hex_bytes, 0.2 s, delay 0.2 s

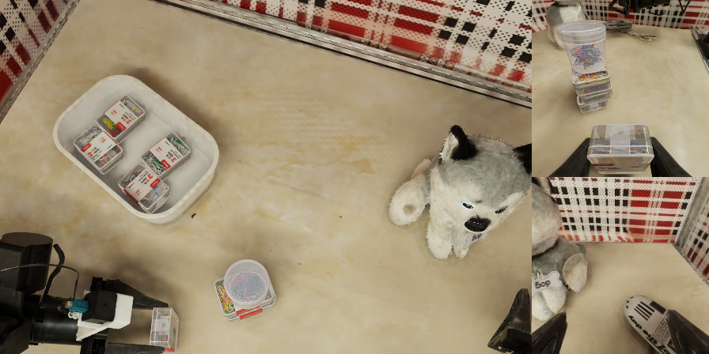R 361 669 117, 35 21 91, 93 -4 -35, 90. L -145 720 109, 95 30 -3, -2 -3 -100, 49. Camera 782, 0 91 41, 100 0 0

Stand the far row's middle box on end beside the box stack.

8008008008008008000007EE7FE809800800800936
